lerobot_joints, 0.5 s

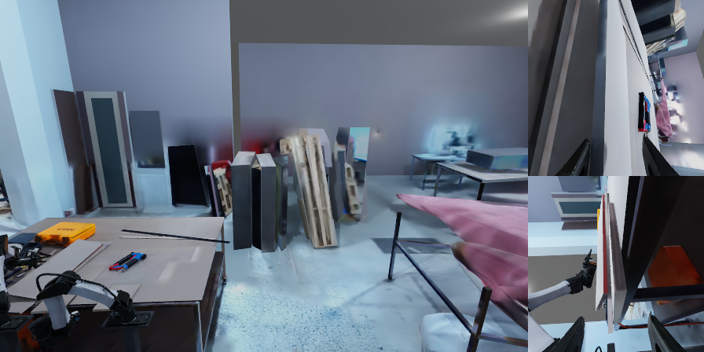R joints 105 143 48 75 77 109, 61 100 14, 88 46 -8, -8 -2 -100, 55. L joints 35 128 81 -12 69 -14, 470 449 92, 69 -65 -31, -1 -43 90, 46. Camera -1054 -956 1041, 97 -4 -24, -4 -100 0
{"right_j1.pos": 104.7, "right_j2.pos": 142.9, "right_j3.pos": 48.5, "right_j4.pos": 75.4, "right_j5.pos": 76.8, "right_j6.pos": 109.2, "right_grip.pos": 60, "left_j1.pos": 35.2, "left_j2.pos": 128.1, "left_j3.pos": 81.1, "left_j4.pos": -11.8, "left_j5.pos": 69.5, "left_j6.pos": -14.2, "left_grip.pos": 50}

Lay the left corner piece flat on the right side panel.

{"right_j1.pos": 104.7, "right_j2.pos": 143.1, "right_j3.pos": 48.5, "right_j4.pos": 75.8, "right_j5.pos": 76.8, "right_j6.pos": 108.8, "right_grip.pos": 60, "left_j1.pos": 37.8, "left_j2.pos": 131.8, "left_j3.pos": 88.4, "left_j4.pos": -21.4, "left_j5.pos": 70.6, "left_j6.pos": -4.7, "left_grip.pos": 50}
